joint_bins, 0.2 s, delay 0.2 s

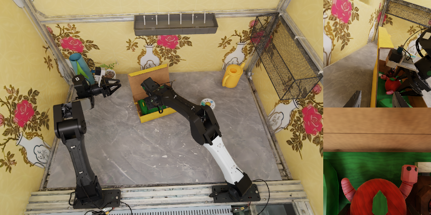R joints 39 145 130 -50 12 18, 481 41 54, 45 10 -89, 31 -95 4, 57. L joints 10 134 86 47 83 -13, 530 231 175, 30 -95 0, -92 -29 25, 35. Camera -122 11 919, 55 0 -84, -3 -100 -2

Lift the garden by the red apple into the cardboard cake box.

128 128 123 132 128 128 45 128 128 128 128 128 128 105
